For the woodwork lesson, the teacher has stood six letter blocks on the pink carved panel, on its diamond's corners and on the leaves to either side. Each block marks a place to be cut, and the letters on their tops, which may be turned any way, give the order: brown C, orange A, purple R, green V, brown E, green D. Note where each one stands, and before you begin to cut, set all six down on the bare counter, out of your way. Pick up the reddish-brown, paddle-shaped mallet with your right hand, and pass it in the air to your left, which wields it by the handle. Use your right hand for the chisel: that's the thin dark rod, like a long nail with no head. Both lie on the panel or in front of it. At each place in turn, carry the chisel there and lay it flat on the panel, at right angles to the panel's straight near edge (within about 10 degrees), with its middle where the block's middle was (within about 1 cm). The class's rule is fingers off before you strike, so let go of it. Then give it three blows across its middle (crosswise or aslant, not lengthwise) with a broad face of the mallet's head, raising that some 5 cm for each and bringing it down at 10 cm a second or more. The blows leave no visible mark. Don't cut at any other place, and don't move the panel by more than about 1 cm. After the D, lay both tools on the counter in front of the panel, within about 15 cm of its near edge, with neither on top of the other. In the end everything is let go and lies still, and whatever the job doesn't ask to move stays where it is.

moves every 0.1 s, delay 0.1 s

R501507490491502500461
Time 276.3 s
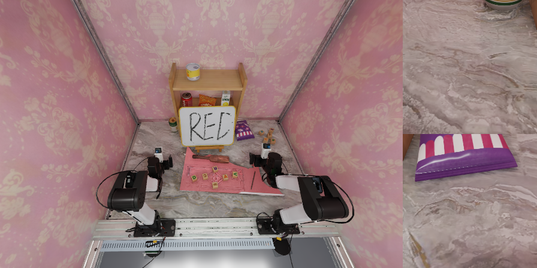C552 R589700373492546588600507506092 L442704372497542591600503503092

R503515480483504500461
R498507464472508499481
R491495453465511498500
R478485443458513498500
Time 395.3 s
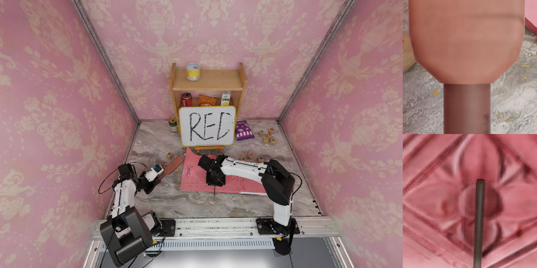C552 R520713328495600500600505493033 L443701331543579544567504426024

R506516498499500494500 L502495499499500496490
R505513498499500494500 L502495500499500496490
R505512498499500494500 L502495500499500497490
R505511498499500495500 L502495500
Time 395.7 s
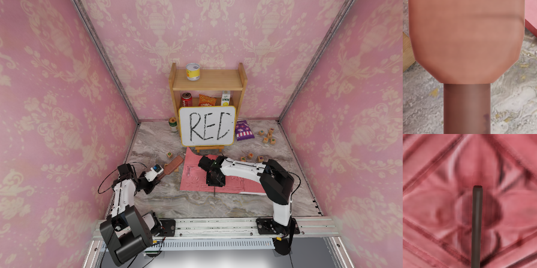C552 R521714328496600500600504493033 L443701331544579543567503426024

R505510498499500495500 L502497499
R504508498499500496500 L502498499
R503504498500500497500
R501501498
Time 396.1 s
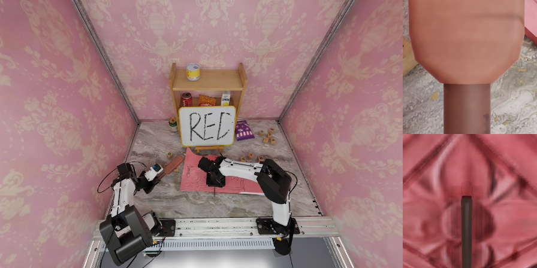C552 R522716327499600500600501492033 L443700331546578543567501426024

R501500498
hold
hold
hold
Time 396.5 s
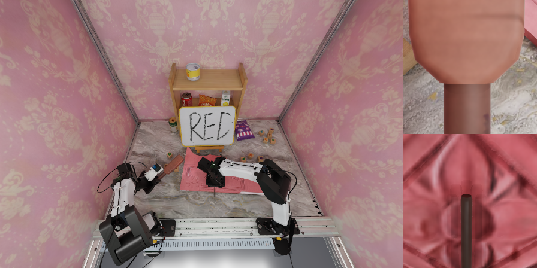C552 R522716327500600500600500492033 L443700331546578543567501426024

hold
hold
hold
hold
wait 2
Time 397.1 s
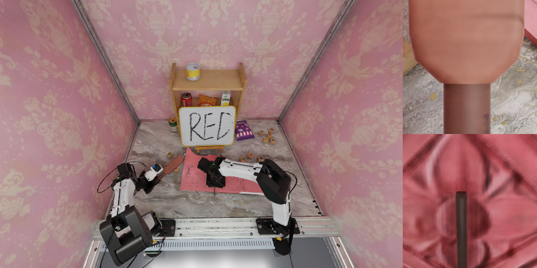C552 R522716327501600500600499492033 L443700331545578543567502426024

hold
R499501500500500500478
R499502500500500500478
R500502501500500500489
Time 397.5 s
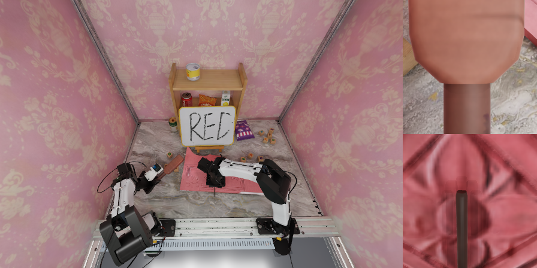C552 R522716327501600500600499492012 L443700331545578543567502426024

R500502501
R500502501500500500488
R500502501500500500488
R501502501
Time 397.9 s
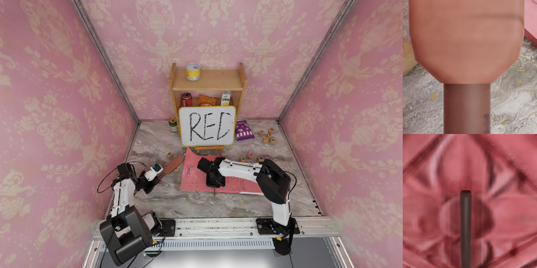C552 R522717327501600500600499492003 L443700331545578543567502426024

R501502501
R501502501
R503500499499500499497
R505499497498500498497
R501488498498500498497
R498477500498500497497
R477472508500501500497
R457472516502501503497
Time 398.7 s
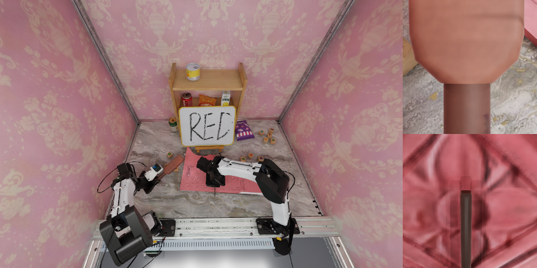C552 R521714327503600498600497492003 L443700331545578543567502426024

R440483521503501505497
R435493521502500504497
R446502518
R457505514500500501497
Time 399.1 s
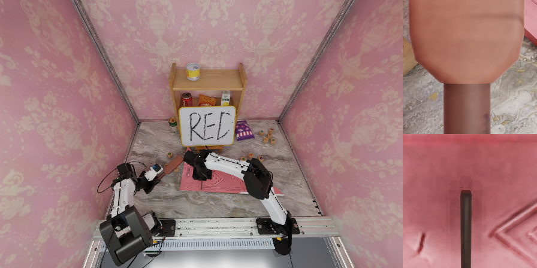C552 R500711336497600502600503493003 L443700331545578543567502426024

R479505506
R491503501
R498498498
R497495499
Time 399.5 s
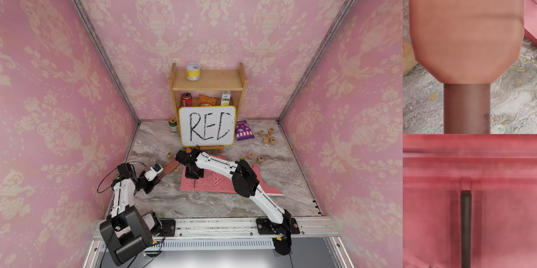C552 R493715338499600501600501493003 L443700331545578543567502426024

R495493500
R495493500
R495493500
R495493500
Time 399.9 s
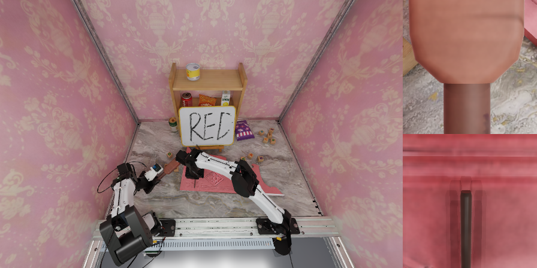C552 R493715338499600501600501493003 L443700331545578543567502426024

R496494499
R497495499
R498496499
R499496500
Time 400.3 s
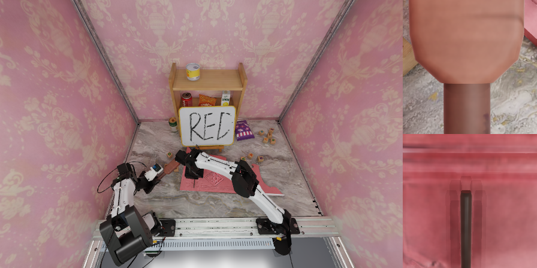C552 R492714338498600501600502493003 L443700331545578543567502426024

R499497501
R499497501
R499497500
R499497500
R499497501
R499497500
R499497500
R499497500
R499497501
R499497501501500501531
R499497501501500501531
R495491503502499504521
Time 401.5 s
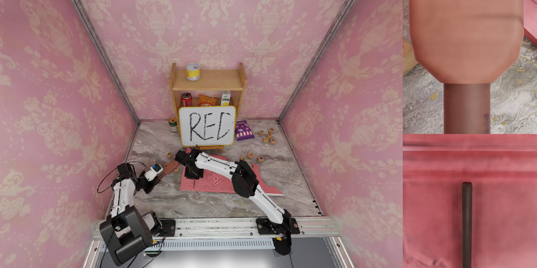C552 R492714338498600501600502493033 L443700331545578543567502426024

R492484504503499507500
R500471505503497514500
R510461506502496520500
R534457506500494523500
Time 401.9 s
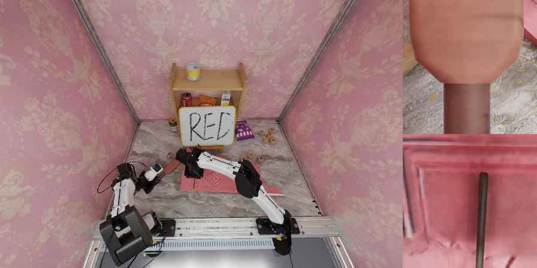C552 R493708336489599502599511494033 L443700331545578543567502426024

R549455512499494527500
R559462513498496525500 L508501500500505501490
R558468511498496522500 L516501500500511503490
R540481508499497516500 L536506501500526505490
